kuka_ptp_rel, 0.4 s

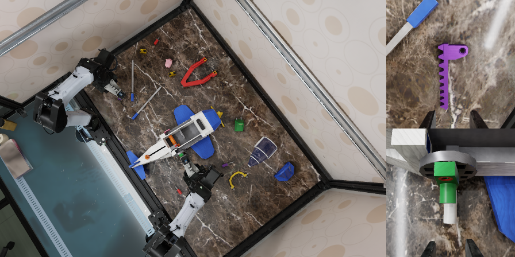R joints 17 90 50 -35 -31 -67, 259 -139 73, 3 56 -83, 100 -7 -1, 29. L joints 27 76 46 -60 0 104, 177 395 80, 0 0 -100, -97 -23 1, 32. Camera 262 -157 1346, 9 12 -99, 81 -59 0

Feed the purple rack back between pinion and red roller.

R: PTP_REL {A1 0.00, A2 0.00, A3 0.00, A4 0.00, A5 0.12, A6 0.00}
R: GRIP(29.0)
L: PTP_REL {A1 -0.05, A2 0.53, A3 -1.26, A4 2.05, A5 -0.15, A6 0.06}
L: GRIP(32.3)
